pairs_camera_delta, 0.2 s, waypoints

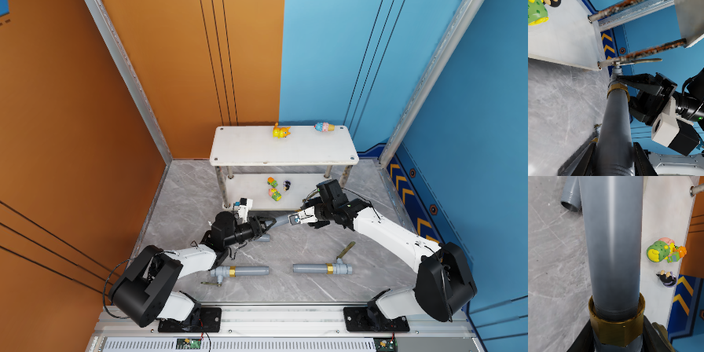R 154 139 855, -43 17 89, -24 -97 7, 41. L 27 168 809, 90 -21 38, 25 -46 -85, 34. Camera 893, -1 -65 -76

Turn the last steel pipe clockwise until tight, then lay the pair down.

R: position x=-10 y=+2 z=-5 rotation rx=+0.0 ry=-2.0 rz=+0.0 grip=-41 | L: position x=+1 y=+1 z=-1 rotation rx=+31.5 ry=-7.5 rz=+12.9 grip=-34
